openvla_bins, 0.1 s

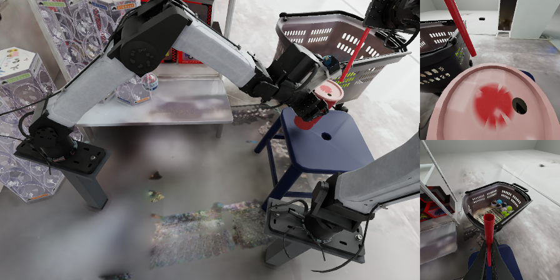R 394 -292 543, 17 -38 91, 97 24 -8, 9. L 301 -107 645, 81 10 57, 29 78 -56, 76. Camera 690, 9 -62 -78

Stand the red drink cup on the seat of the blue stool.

128 128 128 128 128 128 0 128 128 128 128 128 129 176
